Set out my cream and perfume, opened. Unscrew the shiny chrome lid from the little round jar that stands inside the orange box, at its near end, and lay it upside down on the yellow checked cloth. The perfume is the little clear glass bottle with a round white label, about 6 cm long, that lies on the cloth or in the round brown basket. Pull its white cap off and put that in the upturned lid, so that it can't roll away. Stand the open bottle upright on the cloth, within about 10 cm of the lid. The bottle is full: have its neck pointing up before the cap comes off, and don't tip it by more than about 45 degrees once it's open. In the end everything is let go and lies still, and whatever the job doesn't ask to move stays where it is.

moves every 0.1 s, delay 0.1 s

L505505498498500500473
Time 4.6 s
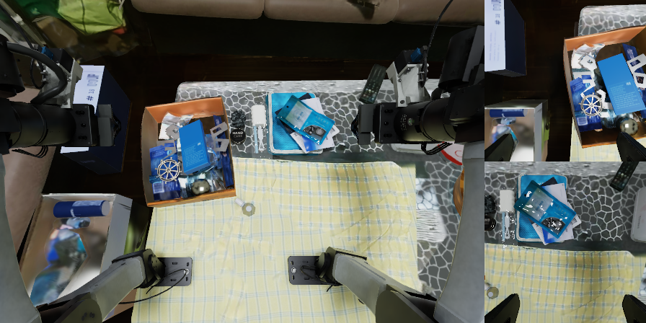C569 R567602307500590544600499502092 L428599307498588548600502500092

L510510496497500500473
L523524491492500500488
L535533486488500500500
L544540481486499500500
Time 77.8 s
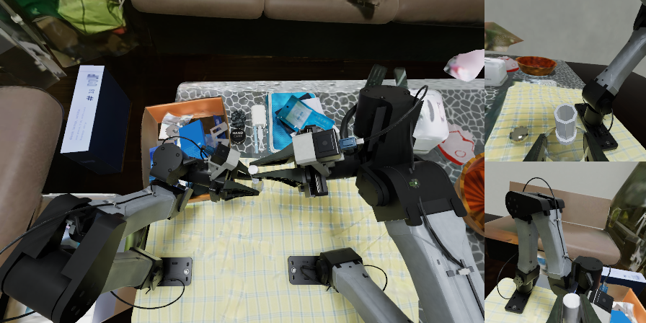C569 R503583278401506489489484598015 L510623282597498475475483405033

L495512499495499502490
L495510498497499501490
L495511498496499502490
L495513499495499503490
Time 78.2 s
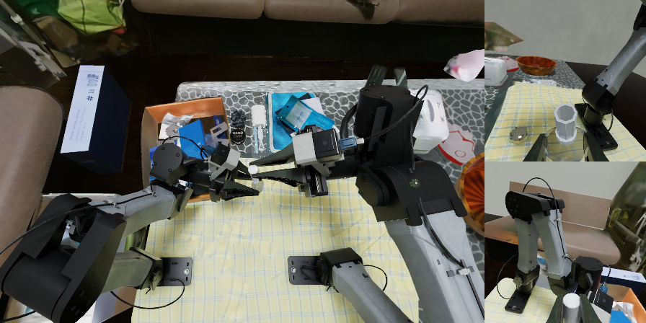C569 R503583278401506489489484598015 L510623282597498475475483405033

L495512499495499502490
L494509498
L494509498497499501490
L495513499494499503490
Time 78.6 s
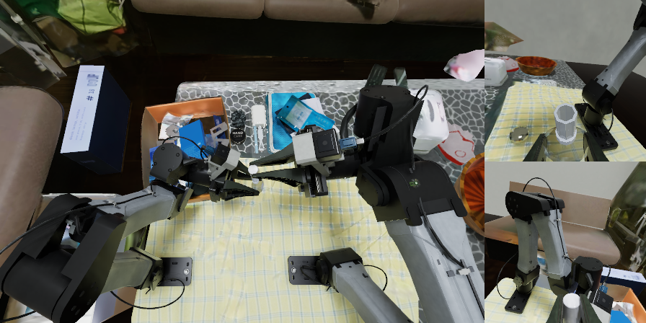C569 R503583278401506489489484598015 L510623282597498475475483405033

L495513499494498503490
L495511499496498502490
L494509498
L494509498
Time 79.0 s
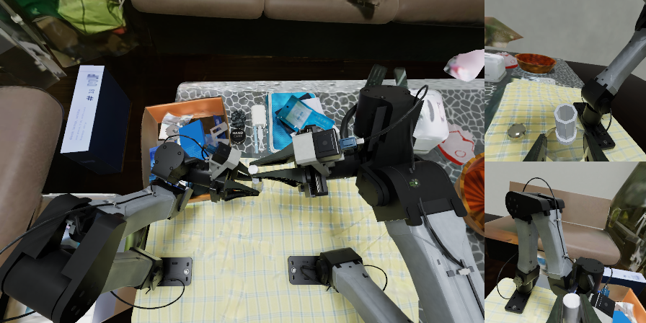C569 R503583278401506489489484598015 L510624282597498475475479405033

R504505502498503498490 L494509498
R508511504496506496490 L494509498
R517522511495514491490 L495509498
R523532517495520486490 L494509498
R528539520496523482490 L496507499
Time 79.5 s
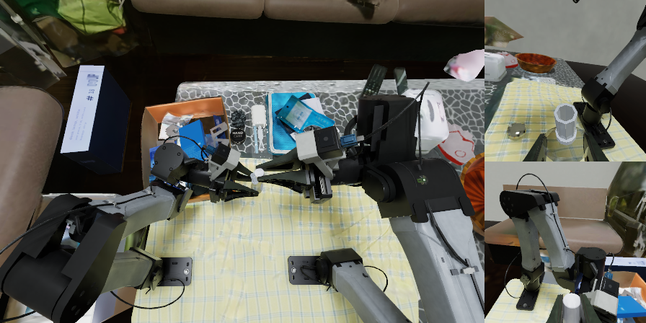C569 R506587278401510497496499600015 L509624282597499475475479405033

R530544520495524480490 L496506499
R531547519492524478490 L502508500497494502490
R532553517487524477490 L508510501496489503490
R534558517483525476490 L518512504497479504490
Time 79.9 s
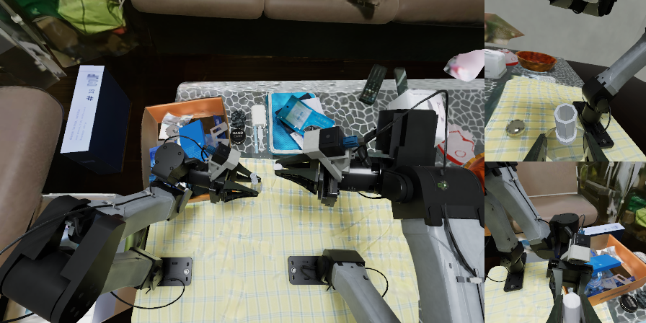C569 R515597283406529520522504598015 L509626282597499477478475406033

R536561517481526476490 L528513506498472505490
R537561516479526476490 L531516512499467509490
R539561515478527476490 L529518519501463513490
R541561516479527475490 L526516523505462516490
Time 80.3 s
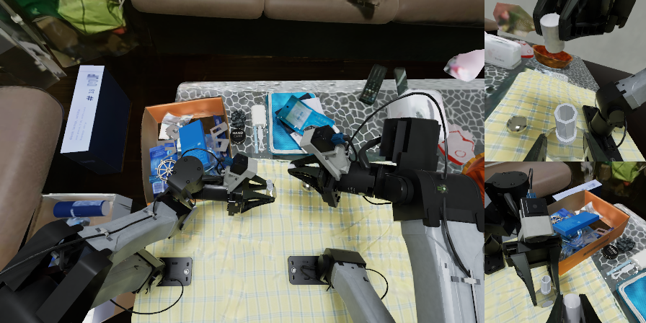C569 R526613289425556535548511587015 L521630279600510499502468405033

R542561516478527474490 L525514525509462518490
R543562514478527474490 L524508529514463519490
R543562513478527473490 L523502531518465519490
R542563510478526472490 L518504530519468518490
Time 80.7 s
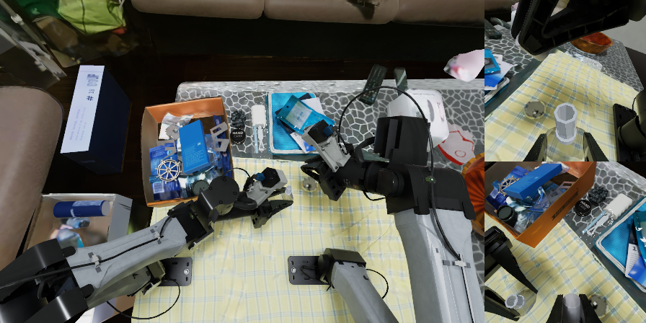C569 R536626294447575538568511573015 L529637280593529524531477408033

R541561508479526472490 L514512528517471518490
R535563504484521477490 L506530523512478513490
R529565501488516483490 L502541519508485508490
R519564495492510489490 L498551513504490505490
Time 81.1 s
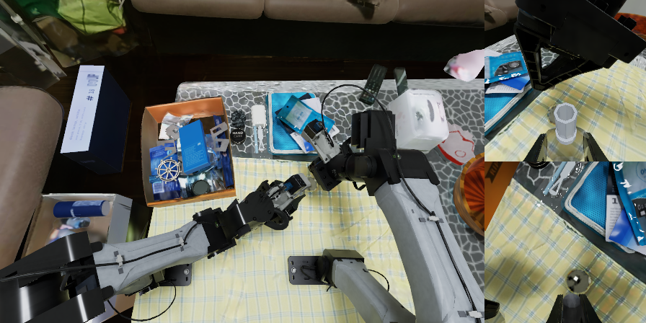C569 R546643300474591532583504556015 L536640285580535548552496415033

R512561491493506494490 L494564504501494506490
R507551489494504496490 L492566499499497507490
R504543489495503497490 L492560497498498507490
R504533490496503498490 L493544497499499506490
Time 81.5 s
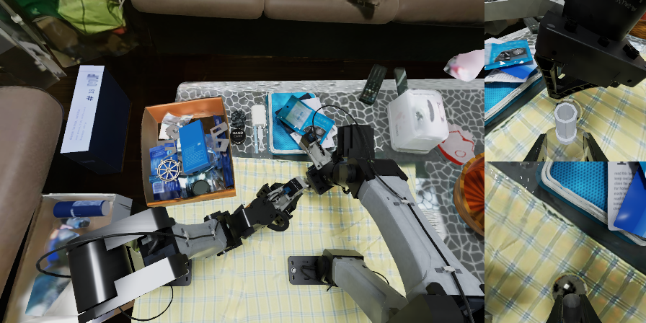C569 R549660300480593531585501552015 L537657288577534553557499418033

R503528489496502498490 L493533497499499505490
R503520489496502498490 L493522496499499505490
R503515490497502498490 L492517496499499505490
R503512491497502498490 L493513496499499504490
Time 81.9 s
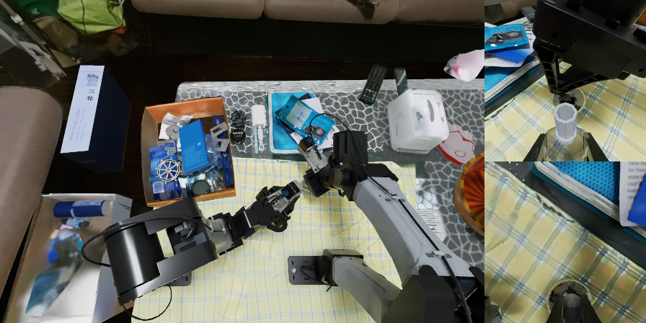C569 R549664300481593530586501552015 L537662288577535553557499418033

R503511491497502498490 L493513496499499504490
R503511491497502498490 L493513496499499504490
R503511491497502498490 L493513497499499504490
R503511491497502498490 L493513497499499504490
R503511491497502498490 L494512497499499503490
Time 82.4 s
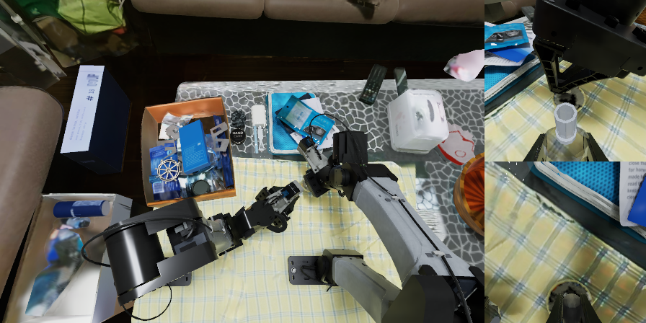C569 R549664300481593530586501552015 L537662288577535553557499418033

R503511491497502498490 L494512497499499503490
R502509493498502499490 L494511497499499503490
R501505496 L495509498
R500502498 L495509498
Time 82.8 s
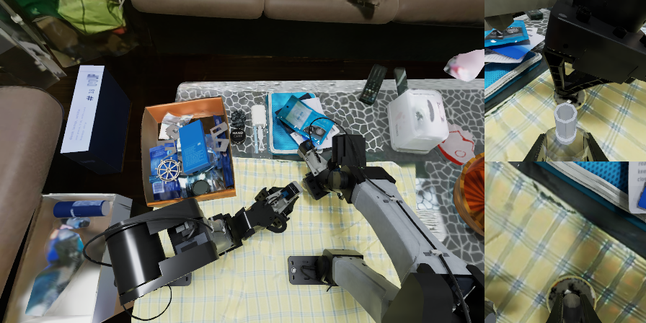C569 R549667298482594528586501550015 L537663288576536554558500418033

L495509498
L495509498
L495509498
L495509498
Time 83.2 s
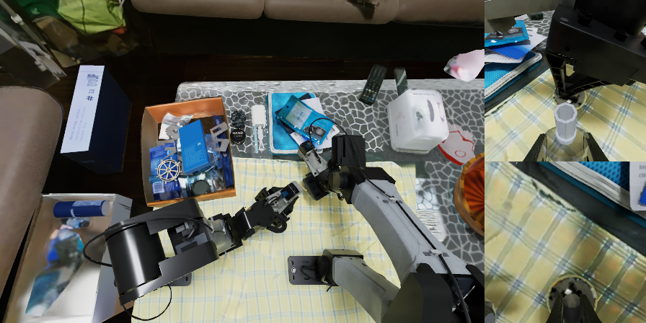C569 R549667298482594528587501550015 L537663288576536554558500418033

L496507498
L498504499
hold
hold
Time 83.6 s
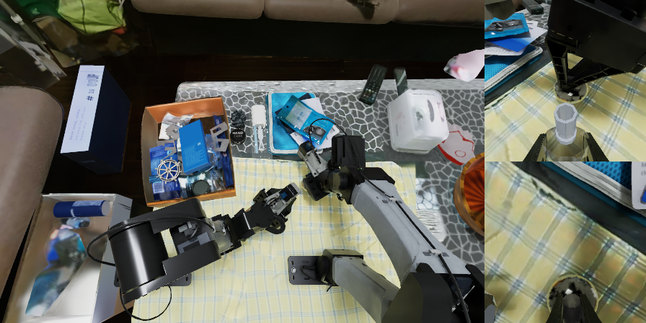C569 R549667297482594528587501550015 L536665287575538554558501419033

hold
R500500500500500500514
R500500500500500500510
R500500500500500500506
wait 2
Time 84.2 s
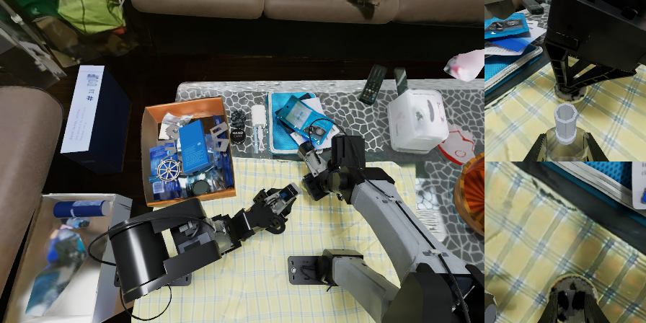C569 R549667297482594528587501550024 L536665287575538554558501419033

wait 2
L500502499
L500504500
L500507500
L499508500
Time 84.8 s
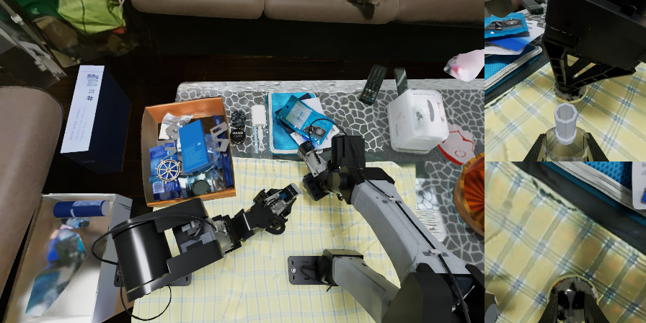C569 R549667297482594528587501550024 L536666287575538554558501419033

R500497501 L499509500
R500494502 L499509500
R500494502 L500506500
R500490504 L500505500
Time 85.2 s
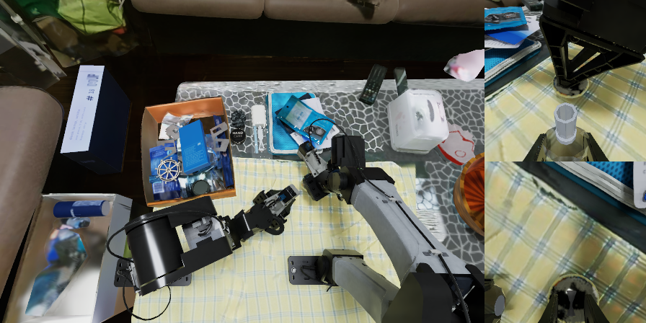C569 R549667297482595527587502550024 L535668287575538554558501419033

R500487506 L500504500
R500486508 L500505500
R500482512504500500500 L500506501
R500481512503500500500 L500508500
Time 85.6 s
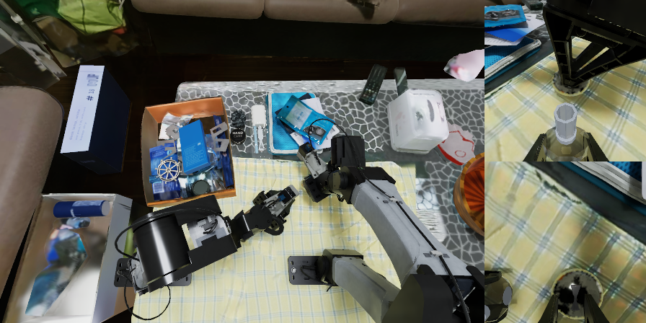C569 R549667296482595525587503550024 L536669287576537554558501419033

R500482511503500500500 L499508500
R501482512504500499500 L499510500
R501482511503500500500 L499513499
R500482511503500500500 L499513499499500503490
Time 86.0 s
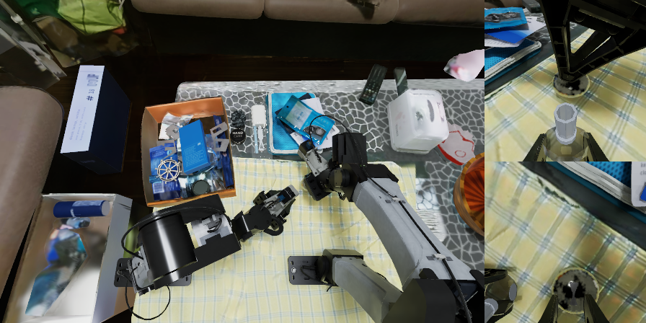C569 R549664296482595525587503550024 L536669288576535555558500419033

R500500500500500500500 L500500500500500500490
R500500500
hold
hold
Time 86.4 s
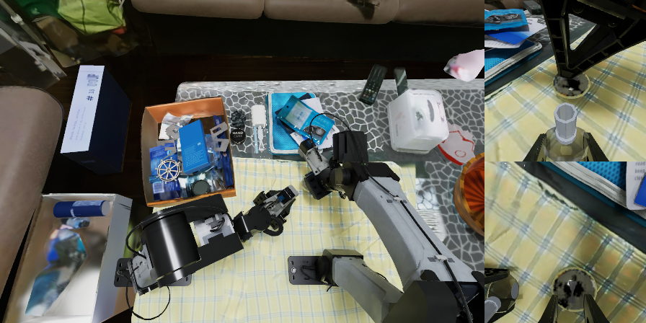C569 R549664297482595525587503550024 L536669288576534555559500419033

hold
R500493500500500500540 L500501500500500500540
R500487501500500500540 L500501500500500500540
R501473505501500500540 L500501500500500500533
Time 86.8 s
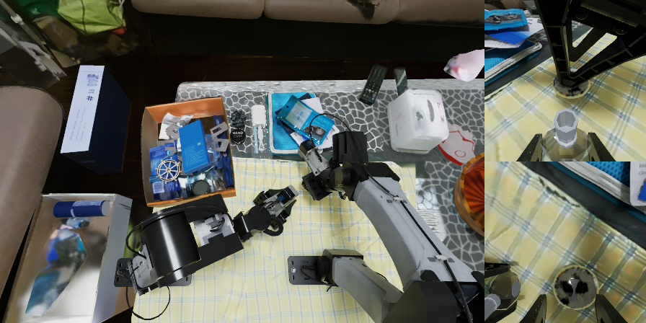C569 R549664295482596522587504550063 L536669288576534555559500419070

R501459512503500500529
R507449519506500500518
R512447520506500500500
R520446519506499500500 L499496499
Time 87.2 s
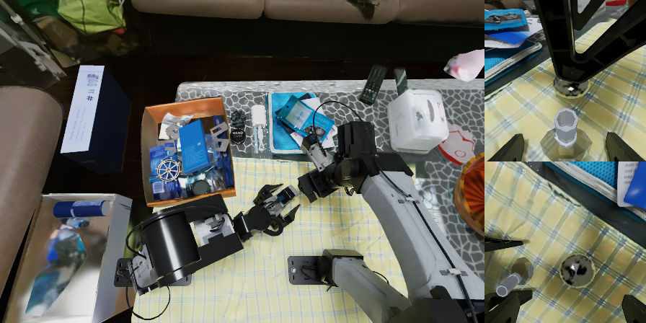C569 R550654295482596520587505550092 L536669288576534555559500419074

R527444520506499500500 L498490498
R526451519505497500500 L495477497
R522458517504496501500 L496459496501500497500
R515471513504496501500 L495449495502500495500
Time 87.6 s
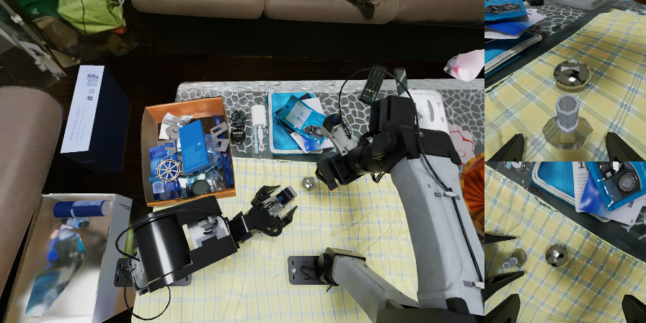C569 R558638299484596522588503547092 L534669286574539554558501419074

R510478511504496501500 L494447494502500495500
R505486508503496502500 L486448489499500500500
R503490507503497502500 L479446485495499504500
R501493506503498502500 L477440483495499503500
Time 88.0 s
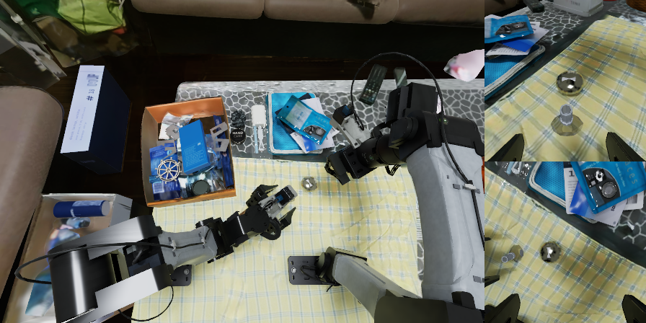C569 R561633301484596523587503549092 L529658283572546552557503418074

R501493505502499502500 L480435484495498501500
R501493505 L488436488496498498500
R501493505 L492441491497498496500
R501493506502499501500 L497453495499498495500
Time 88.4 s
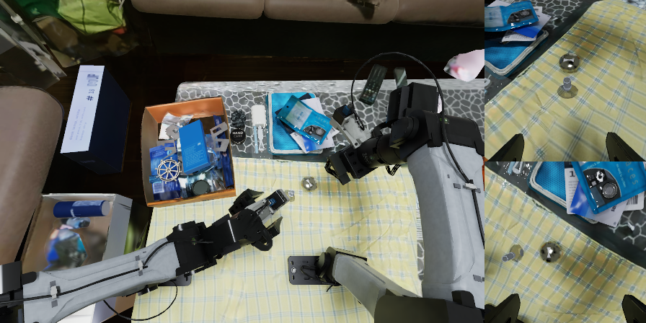C569 R561633301484596523587503550092 L518646275565560547557503418074

R501493506502499501500 L501463498500498495500
R501494505 L504472501500499494500
R501495504 L505476502501499494500
R501495504 L505478502501499494500
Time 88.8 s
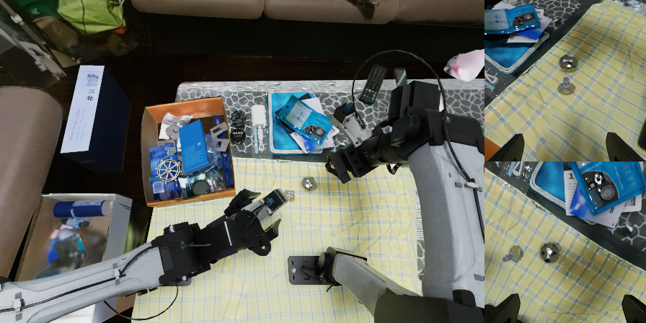C569 R561632301483596523587503550092 L516641274564561547557502418074

R501496504 L505478503501499494500
R500496503 L506477503502499494500
R500497503 L506477503502499494500
R500497502 L506478503502499494500
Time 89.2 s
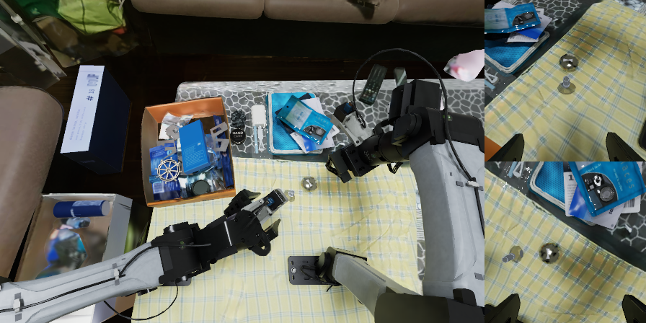C569 R561632302483596524586503550092 L516641274564562547558502418074

R500497502 L506478503502499494500
R500497502 L505478503502499494500
R500497502 L505478503502499494500
R500497502 L505478503502499494500
R501498502 L506478503501499494500
L506478503501499494500
L505482502501499495500
L503487502501499496500
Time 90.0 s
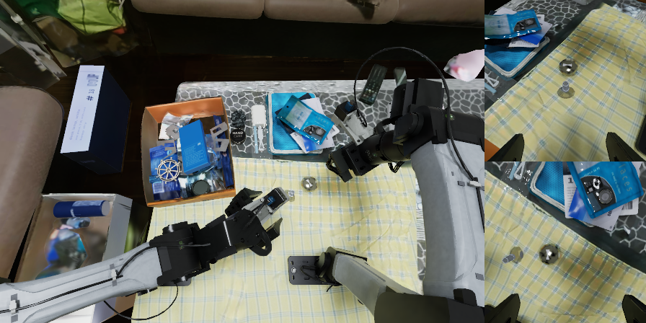C569 R561631302483595524586503550092 L517638274565560547558501418074

L503487502501499496500
L502488502501499496500
L502488502501499496500
L502488502501499497500
L503489502501500497500
L503489502501500497500
L503489502501500497500
L503489501501500497500
L503489502501500497500
L503489502501500497500
L503489502501500497500
L503489502501500497500
L503489502501500497500
L502489501501500497500
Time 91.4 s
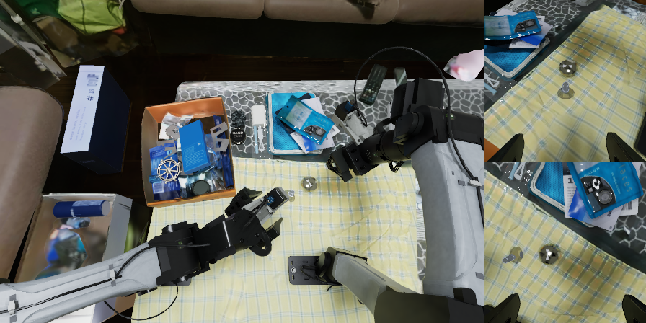C569 R561631302482595524586503551092 L517638274565560547558501419074

L502491501
L501495501
L501498501
hold
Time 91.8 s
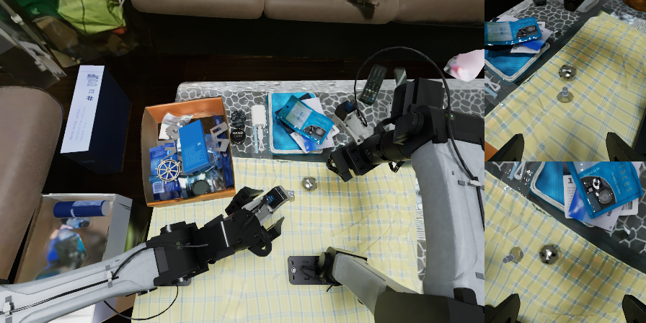C569 R561631302482595524586503551092 L517636274566558548558500419074

hold
hold
hold
hold
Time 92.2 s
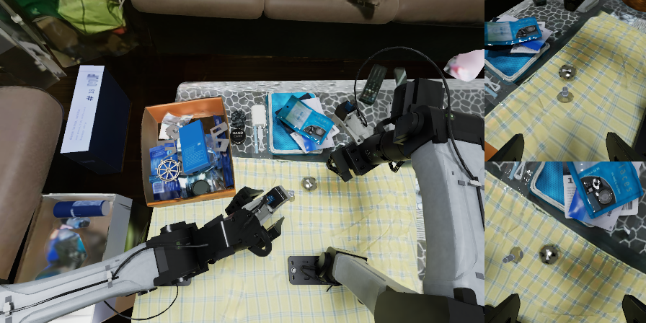C569 R561631302482595524586503551092 L517636274566558548558500419074

done
